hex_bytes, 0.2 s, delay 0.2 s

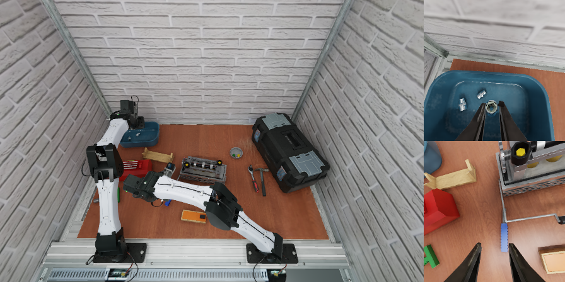R -204 772 368, 3 84 54, 92 19 -35, 41. L -425 774 762, -10 77 64, 99 3 12, 16. Camera 886, 0 77 64, 100 -1 0

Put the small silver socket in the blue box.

79E8188627CB8037E686E79880B8697F57CA803E0E
